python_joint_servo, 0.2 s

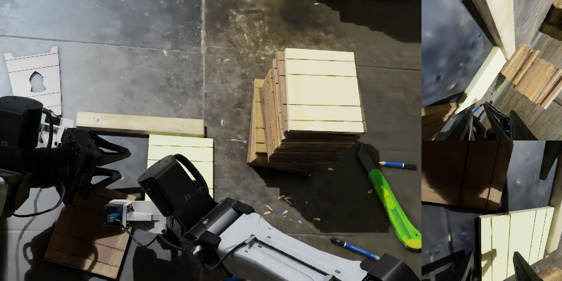R joints 40 81 32 -17 10 -51, 238 -66 35, 43 14 -89, 90 -5 43, 47. L joints -15 98 35 14 50 -75, 299 20 65, 22 -85 -49, 53 -32 79, 44. Camera 0 -3 871, 38 -15 -91, -6 -99 14
right.servo_j([0.704, 1.410, 0.567, -0.292, 0.180, -0.896])
right.gripper.move(0.047)
left.servo_j([-0.254, 1.713, 0.608, 0.252, 0.870, -1.302])
left.gripper.move(0.044)

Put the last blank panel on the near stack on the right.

right.servo_j([0.688, 1.437, 0.553, -0.264, 0.166, -0.897])
left.gripper.move(0.045)
